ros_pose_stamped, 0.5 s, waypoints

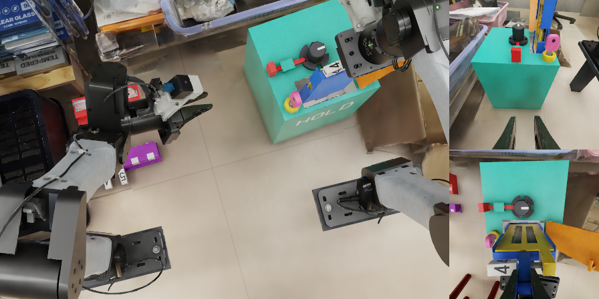R 216 -223 391, 18 10 -98, 13 -99 -8, 14. L 232 17 270, 10 -92 -37, -99 -12 5, 21. Camera -8 36 1157, 16 -4 -99, -23 -97 0
right_pose: {position: {x: 0.2158, y: -0.2232, z: 0.3906}, orientation: {x: -0.993, y: -0.062, z: -0.095, w: 0.045}}
right_gripper: {position: 0.0139}
left_pose: {position: {x: 0.2315, y: 0.0170, z: 0.2695}, orientation: {x: 0.629, y: -0.538, z: 0.406, w: 0.387}}
left_gripper: {position: 0.0213}

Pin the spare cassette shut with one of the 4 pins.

right_pose: {position: {x: 0.2158, y: -0.2232, z: 0.3806}, orientation: {x: -0.993, y: -0.060, z: -0.095, w: 0.044}}
right_gripper: {position: 0.0000}
left_pose: {position: {x: 0.2315, y: 0.0167, z: 0.2700}, orientation: {x: 0.630, y: -0.538, z: 0.406, w: 0.386}}
left_gripper: {position: 0.0206}
